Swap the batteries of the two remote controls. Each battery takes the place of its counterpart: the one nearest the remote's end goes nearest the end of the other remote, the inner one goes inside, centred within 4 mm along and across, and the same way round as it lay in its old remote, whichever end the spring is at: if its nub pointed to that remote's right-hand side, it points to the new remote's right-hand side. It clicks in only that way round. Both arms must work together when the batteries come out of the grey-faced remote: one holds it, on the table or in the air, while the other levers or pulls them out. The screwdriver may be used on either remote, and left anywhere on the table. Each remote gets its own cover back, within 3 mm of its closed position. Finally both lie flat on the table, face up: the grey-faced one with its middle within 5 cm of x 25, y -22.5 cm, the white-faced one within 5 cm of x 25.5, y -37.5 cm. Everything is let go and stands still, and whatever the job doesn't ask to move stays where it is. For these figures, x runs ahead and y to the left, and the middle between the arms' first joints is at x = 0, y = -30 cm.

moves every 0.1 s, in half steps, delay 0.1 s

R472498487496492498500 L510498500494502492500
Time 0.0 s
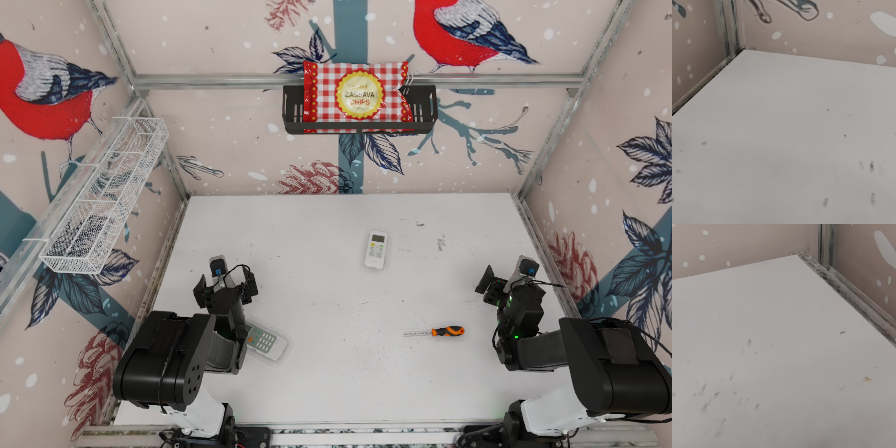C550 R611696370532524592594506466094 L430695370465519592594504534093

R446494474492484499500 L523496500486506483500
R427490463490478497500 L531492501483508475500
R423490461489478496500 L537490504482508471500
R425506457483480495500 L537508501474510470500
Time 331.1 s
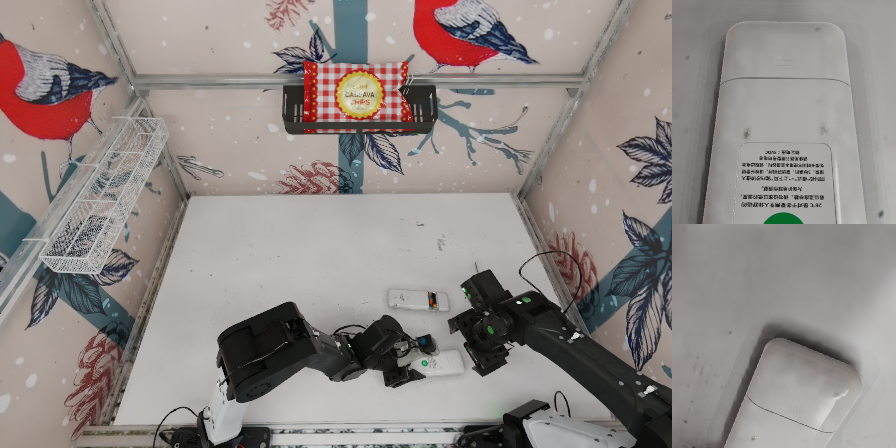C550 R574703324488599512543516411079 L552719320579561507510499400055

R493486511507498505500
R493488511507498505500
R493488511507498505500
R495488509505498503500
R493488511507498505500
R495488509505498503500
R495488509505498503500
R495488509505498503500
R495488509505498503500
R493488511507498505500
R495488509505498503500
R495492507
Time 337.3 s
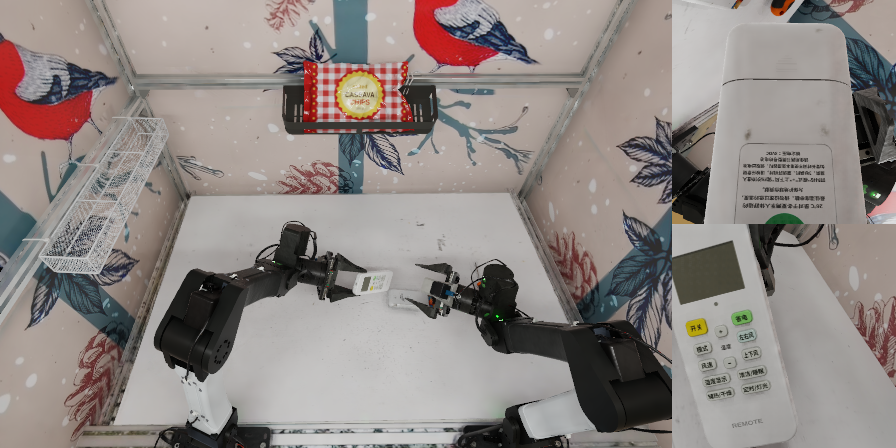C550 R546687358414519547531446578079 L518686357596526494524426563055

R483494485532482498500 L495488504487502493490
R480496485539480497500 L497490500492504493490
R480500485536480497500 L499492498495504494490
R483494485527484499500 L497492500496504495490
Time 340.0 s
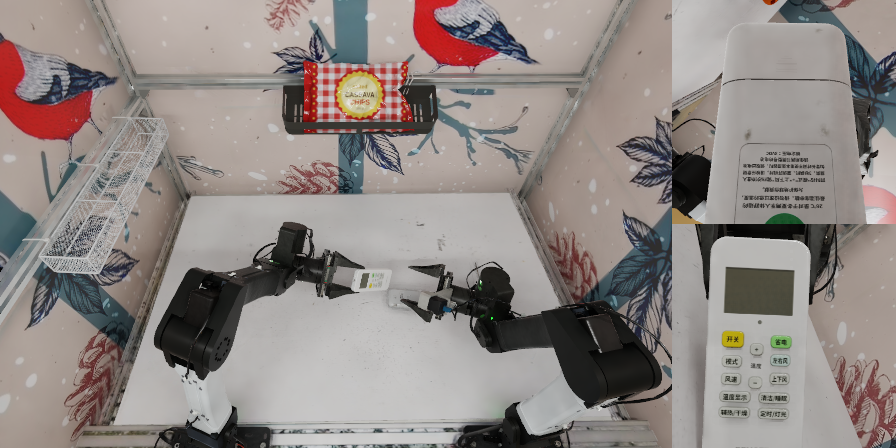C550 R542687356409511540520427566080 L517685358597523493521430569055

R500504497
hold
hold
hold
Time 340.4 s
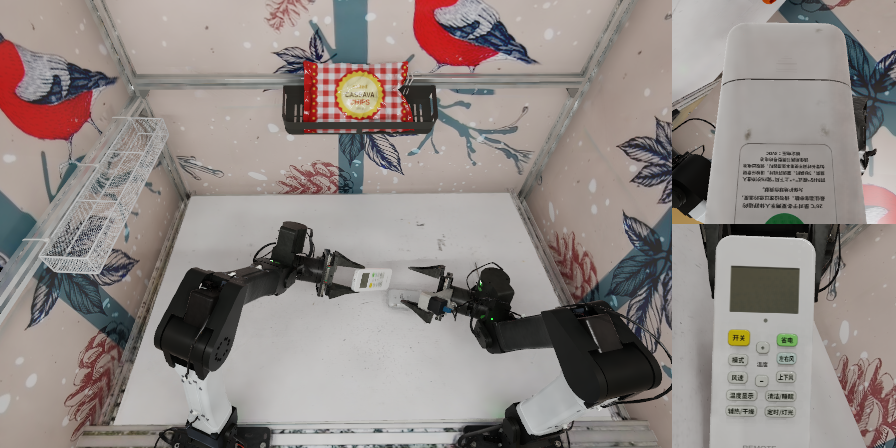C550 R543687356409512540520428567080 L517685358597522493521430568055

hold
R478510507498502501507
R456516515497502502507
R442520523497506502506
R447508537502510503500
R465488543508514504500
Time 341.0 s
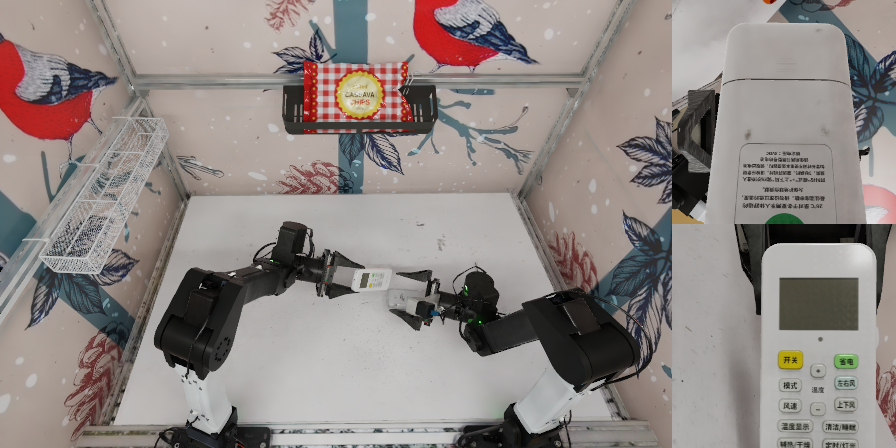C550 R534694354408514535517433572088 L517685358597522493521430568055

R474482544509514505500
R477482541508512504500
R476486537507510502500
R482486535507508502500
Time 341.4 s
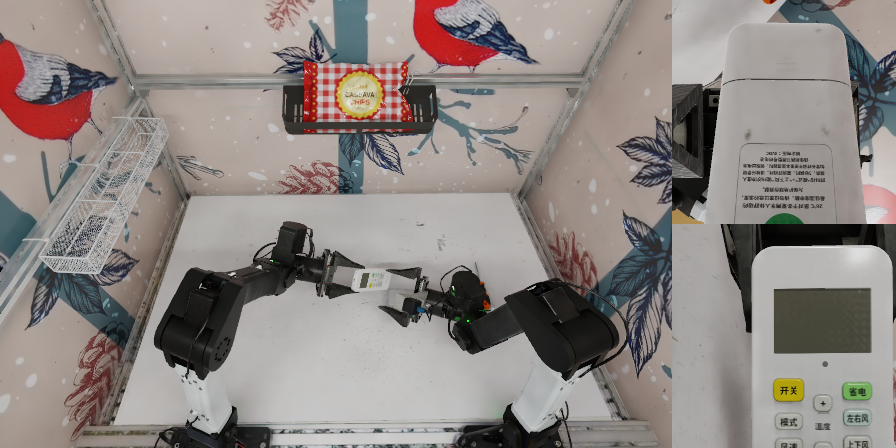C550 R529694357408513537519432571088 L517685358597522493521430568055

R486486531507508502496
R488488530507508502500
R484486528507508502500
R484486528507508502500
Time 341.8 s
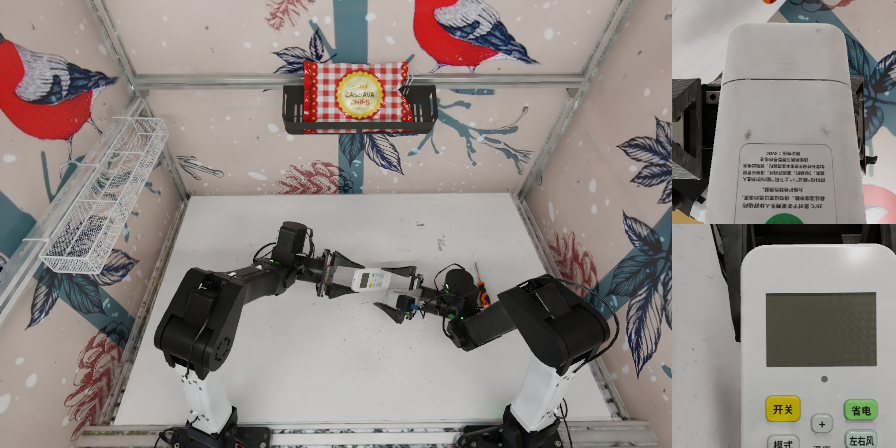C550 R526694359408513538520432571085 L517685358597522493521430568055

R482484529507508502500
R488484527507508502500
R494484525507506502500
R499486521506506501500
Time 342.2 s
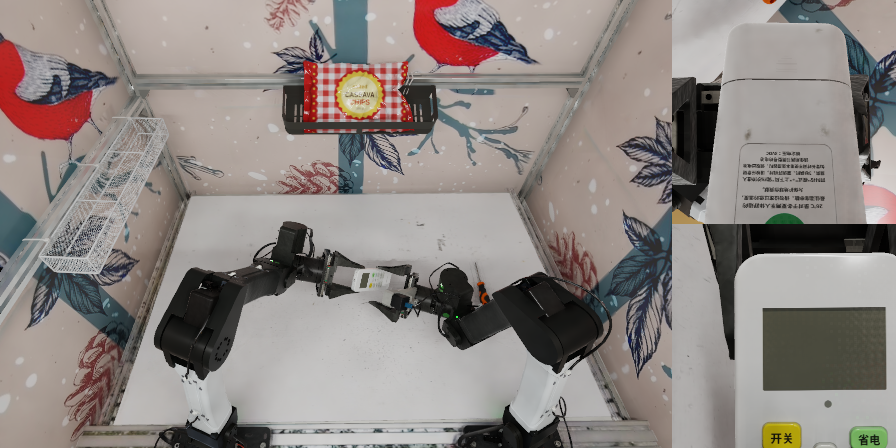C550 R524694360409513538520432570085 L517685358597522493521430568055

R499486521506506501500
R501486520506506501500
R501486520506506501500
R501486520506506501500
R501486520506506501500
R501486520506506501500
R501488517504506502500
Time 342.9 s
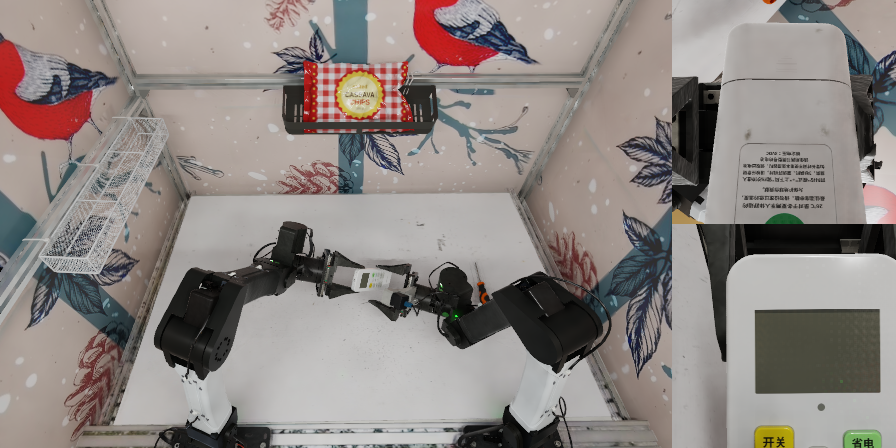C550 R524694361409512539521431570085 L517685358597522493521430568055

R502494512
R502498506
R501498504
hold
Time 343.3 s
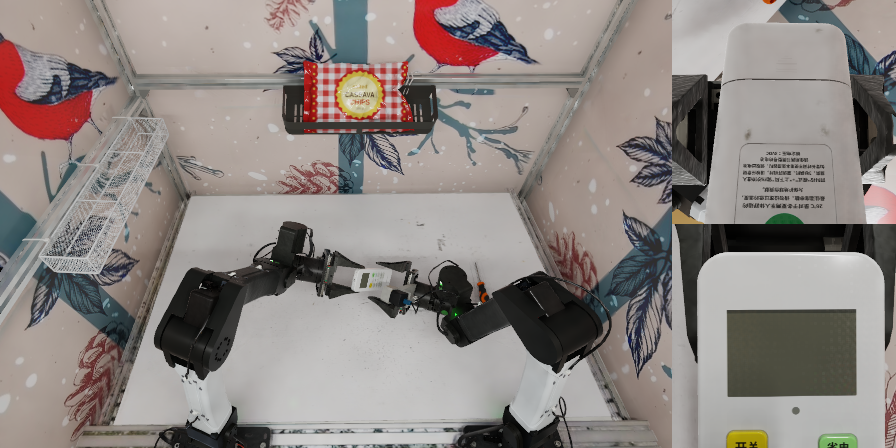C550 R524693362409512541522431569085 L517685358597522493521430568055

hold
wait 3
R501498502500500500460
R501498502500500500460
R501500502500500500476
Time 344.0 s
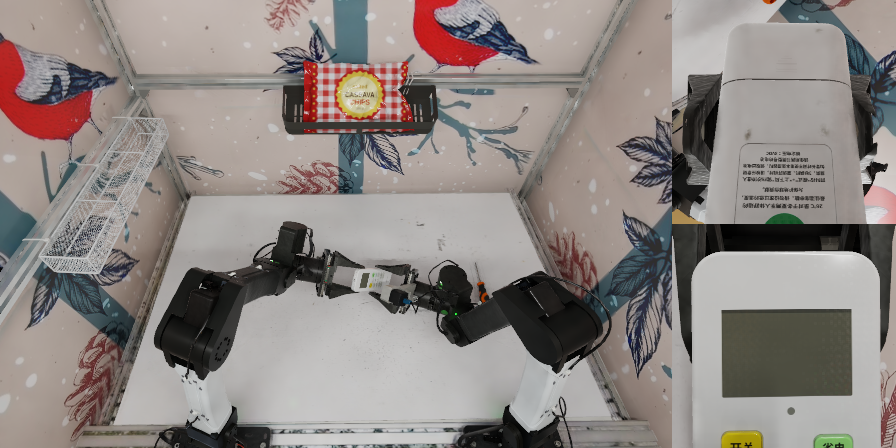C550 R524692362410511541523430568054 L517685358597523493521430569055

R500502497500500500488
R502502499500500500488
R502502499500500500488
R502502499
R502502499
R502502499
hold
L500498503500500500530
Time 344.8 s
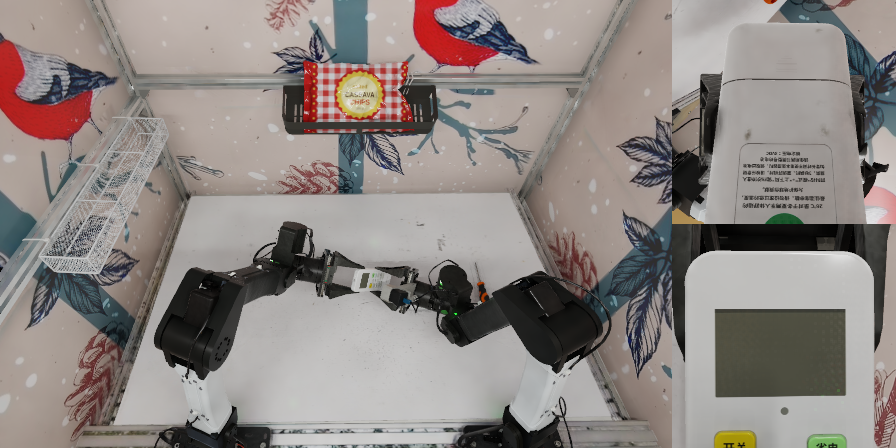C550 R524692363410511541523430568054 L517685358597523493521430569055

L501498502500500500530
L498498501500500500520
L499504498
R500496497 L499504498
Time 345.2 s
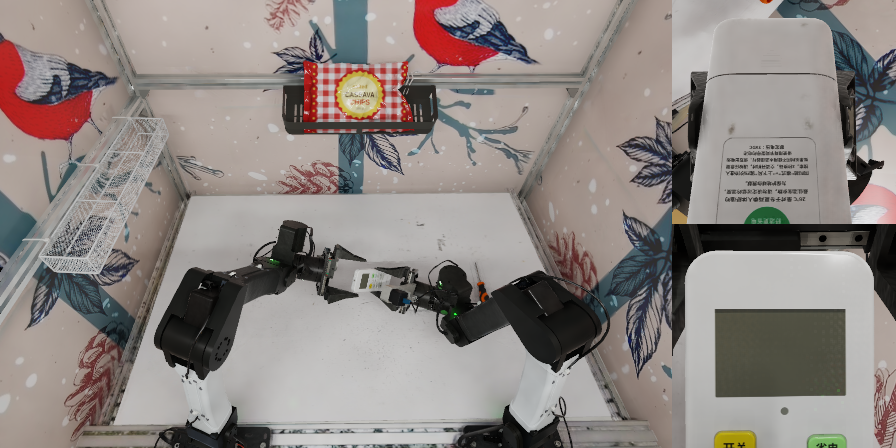C550 R524693362410512541523431568054 L517684359597522493521430568083

R499496498 L499504498
L500504497
L500504497
L470498498
L440492502
L430488499
R505502491491500492490 L424482491
R512508483482502484490 L426476477496508498500
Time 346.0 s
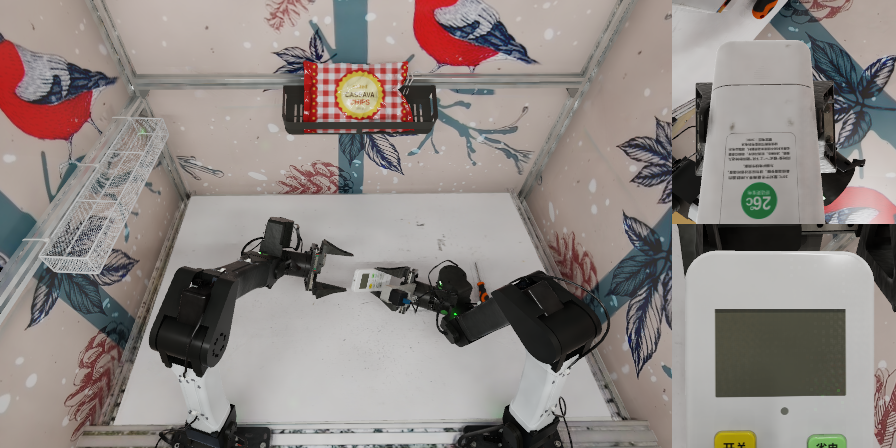C550 R524693362410512541522431569054 L507684363597523497519429568083

R514510479479502481490 L434476471493508498500
R519516472475504474490 L458484467493508498500
R521534465465504469490 L483498460488508497500
R525546460457504462490 L499504460485508497500
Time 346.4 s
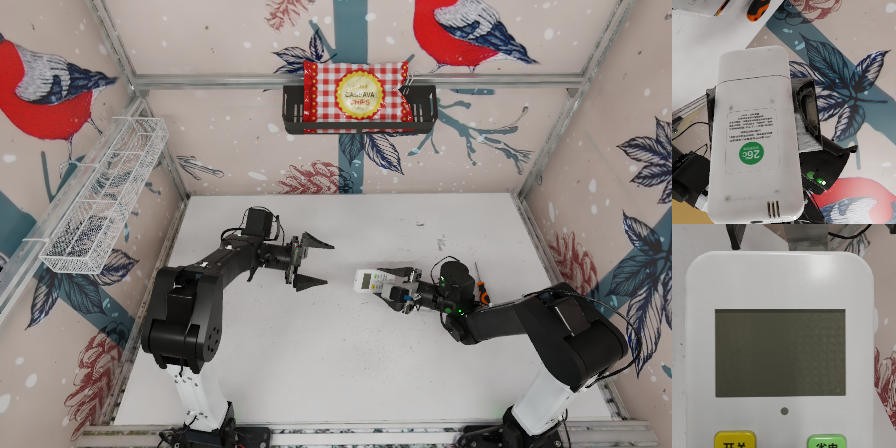C550 R526692360412522542519436574054 L498680364597523498519426565083

R524546456456504461490 L504502469488506497500
R525546457455504459490 L504500473488506497500
R525540457456504461490 L504500476488504497500
R528536458456502461490 L504498479488504497500
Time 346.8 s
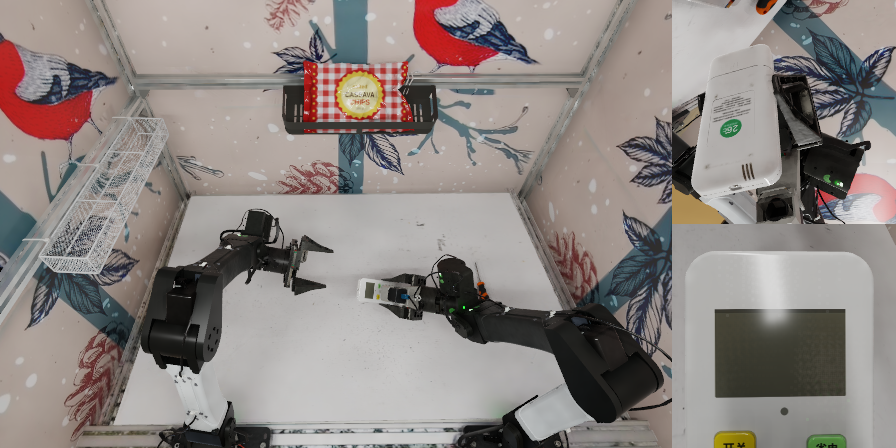C550 R530697355419544538513450586054 L498680362597524496520427565083

R530534454456502461490 L505498481489504496500
R530532451456502461490 L505498481489504496500
R529530446456502461490 L505498481489504496500
R531528445456502461490 L505498481489504496500
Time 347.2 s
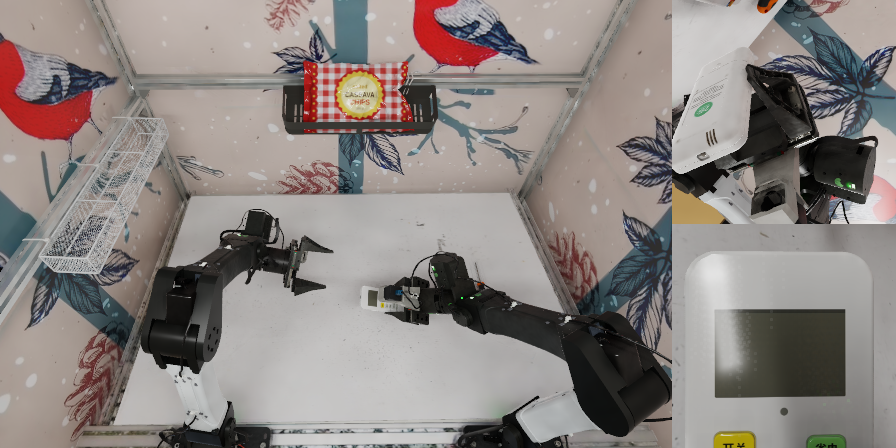C550 R533701351429564530509467594054 L498680362597524496521427565083

R531524445456502461490 L505498481489504496500
R533526445455502462490 L505498481490504497500
R535532441451502460490 L505498481490504497500
R533554445455502466490 L505498483490504497500
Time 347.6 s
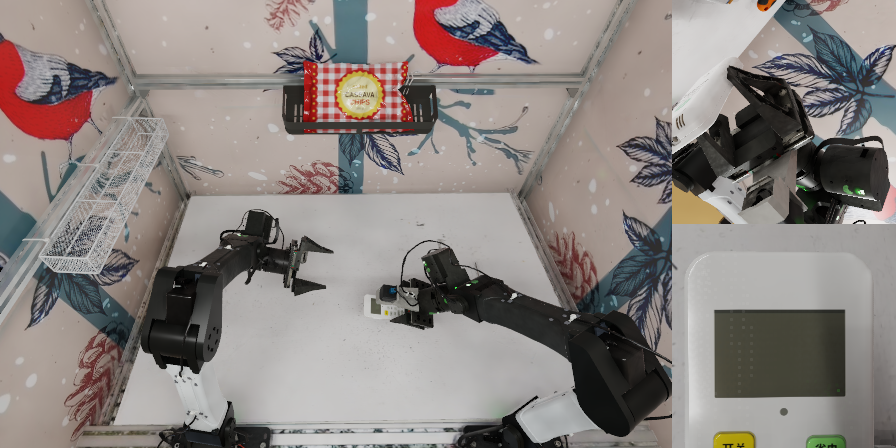C550 R537704346444581517507484598054 L498680362597523495521428566083

R529564449462502471490 L503498485490502497500
R524564456471500480490 L504498486490502497500
R515544465479500486490 L504498486493502498500
R512540470484498492490 L503498488493502498500
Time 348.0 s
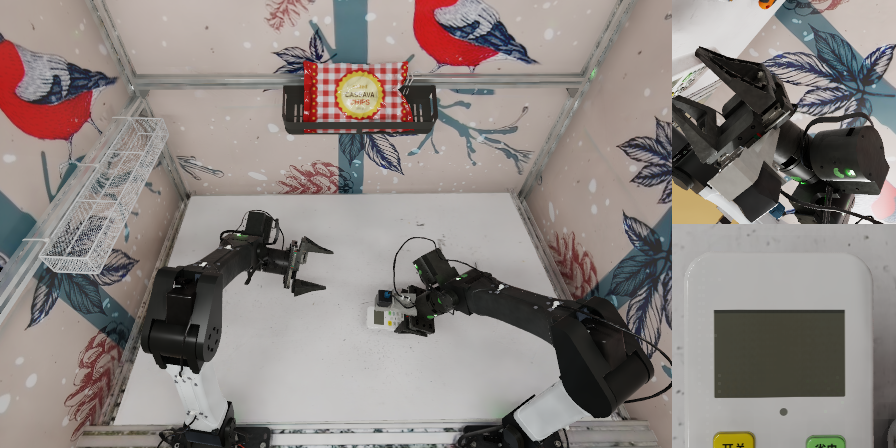C550 R539711343453588508508495600054 L498680361597523495521428566083

R509538473486498496490 L503500488493502498500
R507540474488498494490 L504498486493502498500
R504536476489496496490 L504498486493502498500
R504530479490496497490 L503500488493502498500
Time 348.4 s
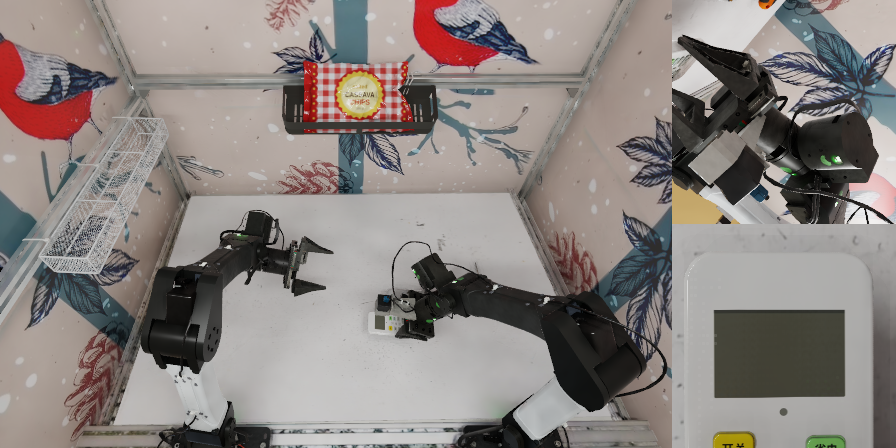C550 R540715342454589507508497600054 L498680361597523495521428566083

R504530479490496497490 L504498486493502498500
R505530478490496497490 L504500486493502498500
R504530476490496497490 L504500486493502498500
R505524478490496497490 L504500486492502499500
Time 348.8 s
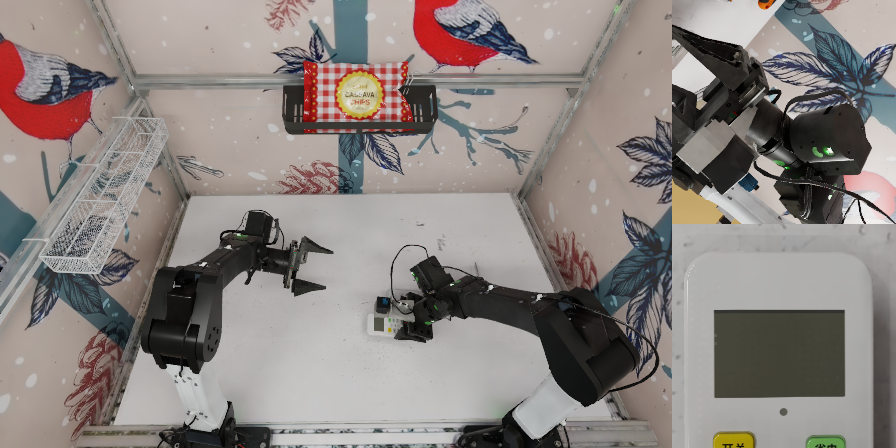C550 R540718342454588507508497600054 L498680362597523495520428566083

R505518478490496497490 L504500486492502499500
R504514479490496497490 L504500486490502497500
R504512476490496497490 L504500486490502497500
R506514475490496497490 L504500486492502499500
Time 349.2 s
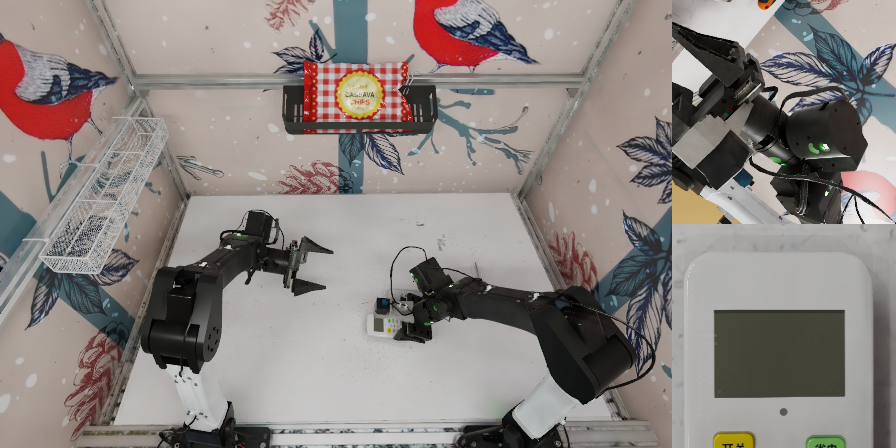C550 R540719342454588507508496600054 L498680362597523495520428566083

R506514475490496497490 L504500486492502499500
R507512474489496496490 L504500486492502499500
R506512475489496496490 L504500486492502499500
R506512475489496496490 L504500486492502499500
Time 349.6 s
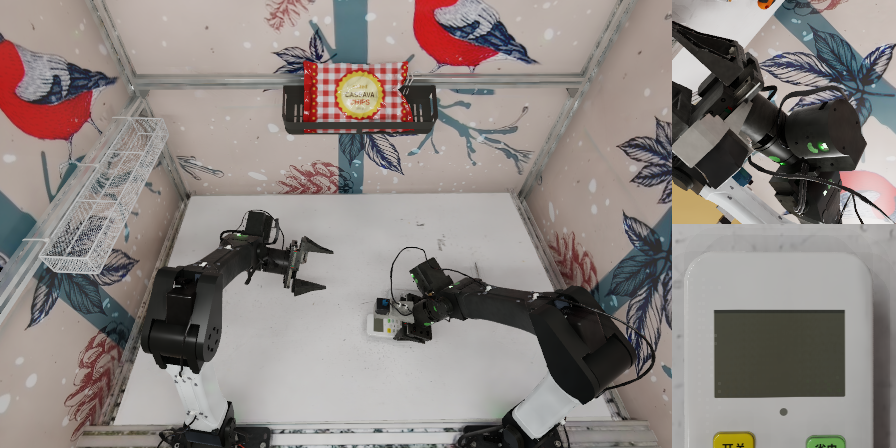C550 R540719342453588507508496600054 L498680362597523495520428566083

R506512475489496496490 L504500486492502499500
R506512475489496496490 L503500488492502499500
R506512475489496496490 L501500489493502498500
R507510477490496497490 L501500492
R507508479490498497490 L501500494
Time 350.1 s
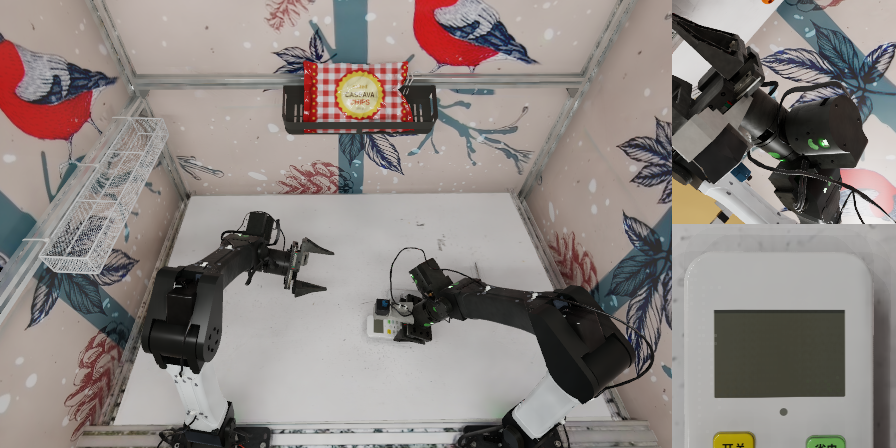C550 R540720341454589506508497600054 L498680361597523494521429568083

R503504485494498499490 L499500496
R503504488 L499500496
R501502489 L499500496
R500502490
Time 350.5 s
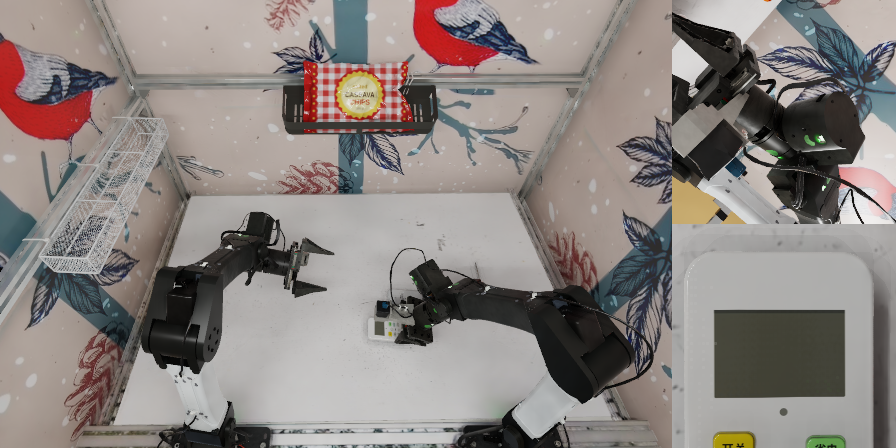C550 R540720340455589505508499600054 L498680360597522493521430568083

R501500492
R499500493
R499500493
R501500492
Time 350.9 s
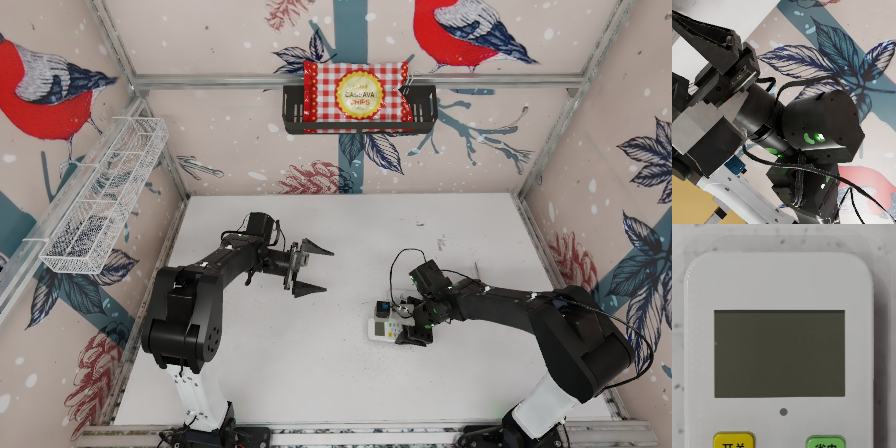C550 R540721340455589504508499600054 L498680360597522493521430568083

R499500493
R499500493
R499500493
R499500493
R499502493
R501504494
R500504497
R499506498
R499506498497498502526 L507506499511506501500
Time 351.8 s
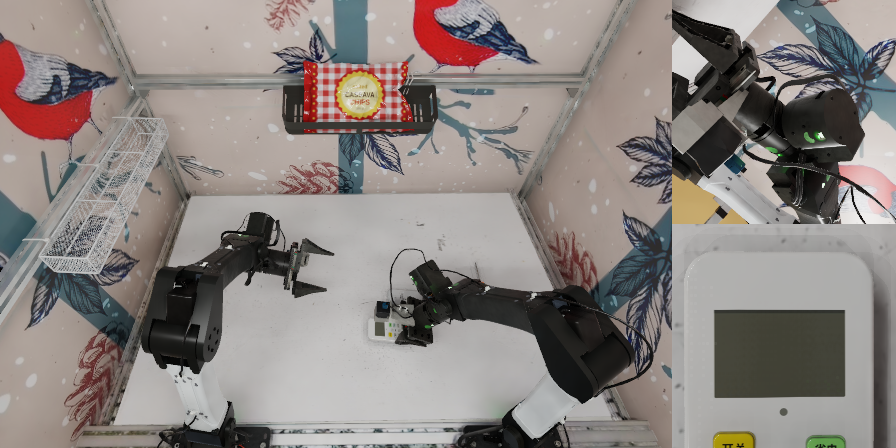C550 R540721340455589504508499600054 L498680360597522493521430568083

R499506498497498502526 L514510502521510501500
R499504498498498501518 L518514504527512502500
L515512506522508503500
L512512508522508503500
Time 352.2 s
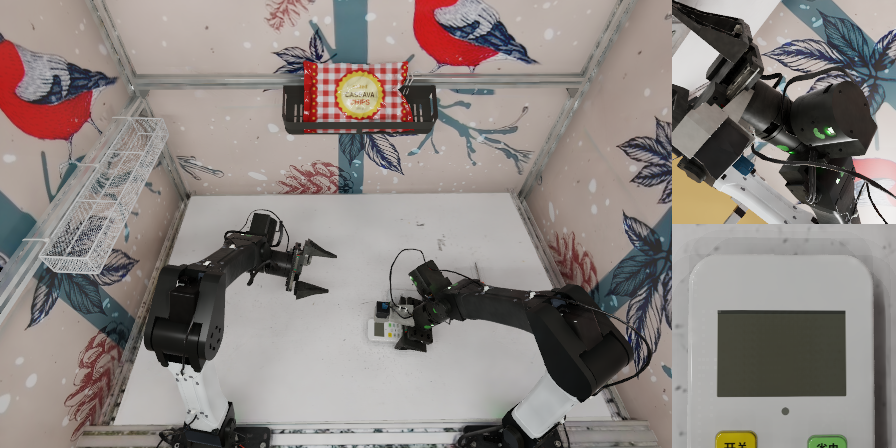C550 R540721340455589504508500600078 L500681359597522490523424561083

L512512511525508503500
L516516513529510505500
L517518512528510506500
L512516511521506507500
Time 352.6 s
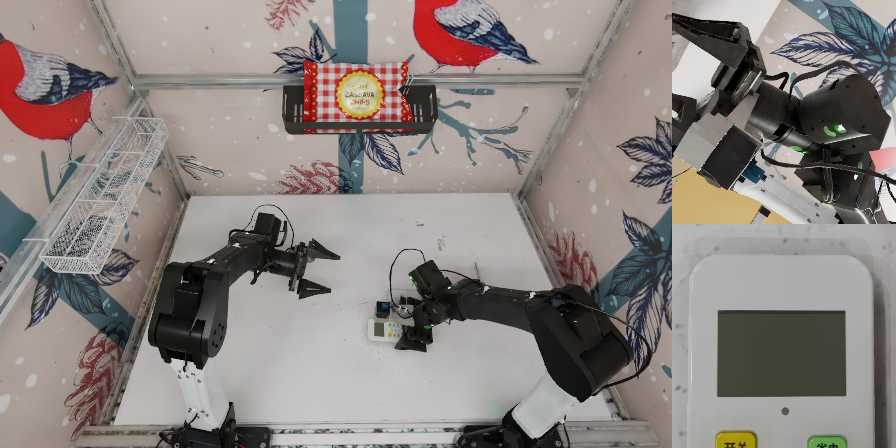C550 R540721340455589504508500600078 L502681359597522488525417550083

L504514512513502507500
L500514513508500507500
L500514513505500506500
L500514513505498506500
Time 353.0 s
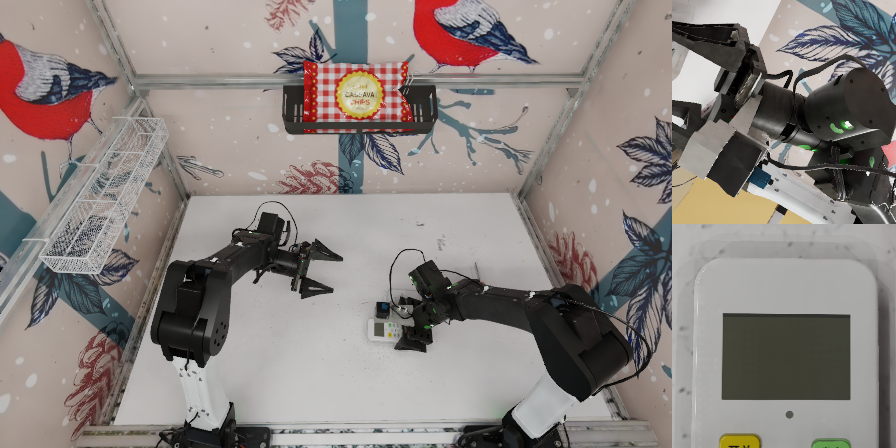C550 R540721340454589503507500600078 L503682359597522487526415546083

L500512513503498508500
L500512513503498508500
L499512511503498508500
L499512511503498508500
L500512510503498508500
L502512512503498508500
L500512513502498506500
L500512513503498508500
L500512513503498508500
L500512513503498508500
L500512513503498508500
L500512513503498508500
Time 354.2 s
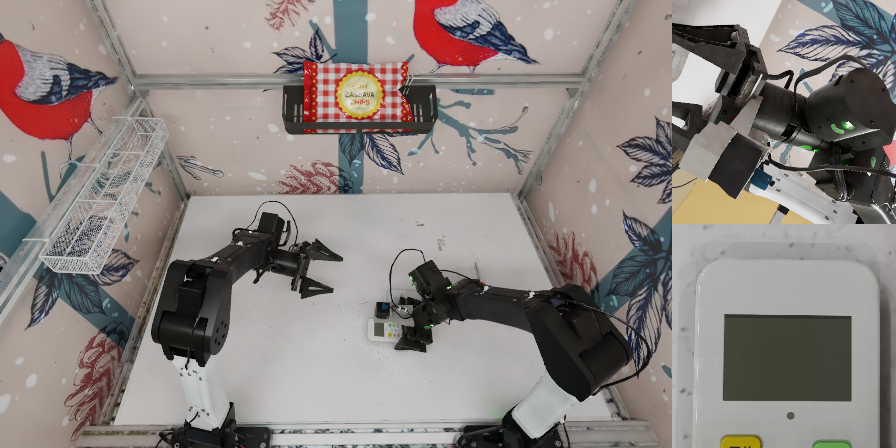C550 R540721340454589503507500600078 L503682359596523487526415546083

L500510510502498506500
L499508506
L500506503
L501504502
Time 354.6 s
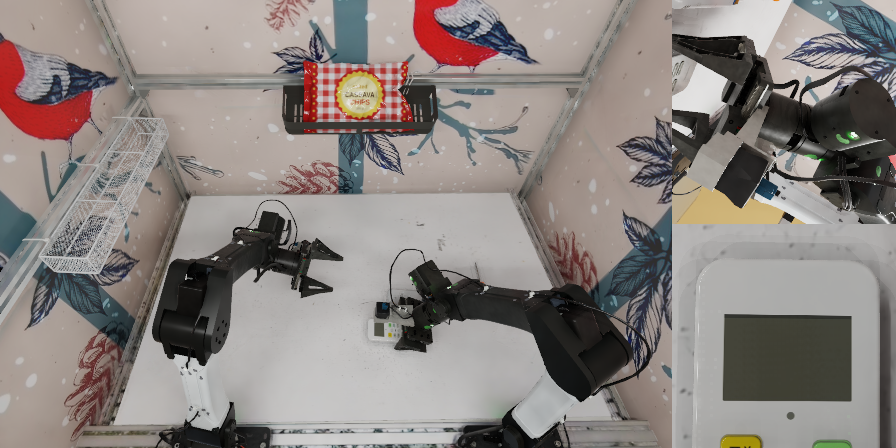C550 R540721340454589503507500600078 L503683360596525488528415545083

hold
hold
R510472500 L507506502510504500500
R517444499 L512510503521508501500
R522416498 L518514504530512502500
